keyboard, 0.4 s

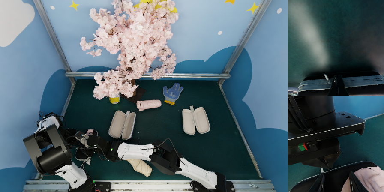R -313 838 341, -82 43 38, 41 -1 91, 43. L -354 858 341, 24 97 2, 19 -7 98, 0. Camera 891, 2 78 63, 100 -3 0

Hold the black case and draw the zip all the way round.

L> a1 s11 q1
